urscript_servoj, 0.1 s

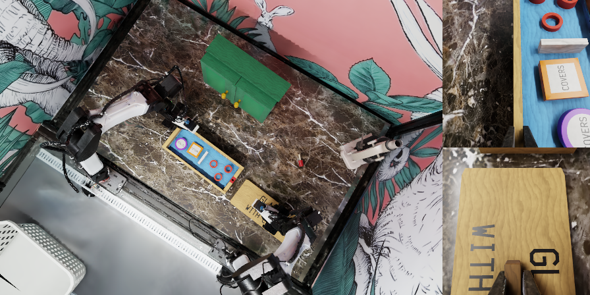R joints -24 92 43 -54 -36 -114, 212 -292 33, 6 60 -80, 100 -9 1, 13. L joints -14 106 69 -41 43 75, 319 99 80, -6 -70 -71, -100 8 0, 8. Camera 203 -116 1229, 10 7 -99, 53 -85 0
servoj([-0.4160, 1.6116, 0.7539, -0.9460, -0.6318, -1.9880]) # right
rq_move(219) # right
servoj([-0.2505, 1.8500, 1.1981, -0.7214, 0.7475, 1.3115]) # left
rq_move(233) # left

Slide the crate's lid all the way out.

servoj([-0.4263, 1.6512, 0.7303, -0.9044, -0.6346, -1.9983]) # right
rq_move(237) # right
rq_move(251) # left
